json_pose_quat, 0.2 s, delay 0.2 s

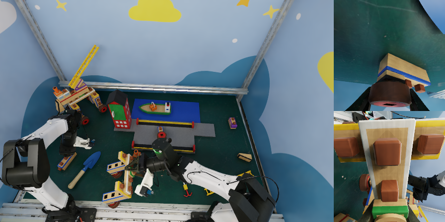R 149 59 177, -10 92 -38, 7 38 92, 31. L 277 400 61, -8 37 -93, -97 -24 -1, 51. Camera -115 -76 901, 62 -1 -78, 3 -100 3
{"right": {"position": [0.149, 0.059, 0.177], "rotation": [0.061, -0.003, -0.830, -0.555], "gripper": 0.031}, "left": {"position": [0.277, 0.400, 0.061], "rotation": [0.124, -0.774, 0.603, 0.147], "gripper": 0.051}}

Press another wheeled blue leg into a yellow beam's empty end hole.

{"right": {"gripper": 0.000}, "left": {"position": [0.272, 0.394, 0.063], "rotation": [0.117, -0.777, 0.601, 0.147], "gripper": 0.011}}
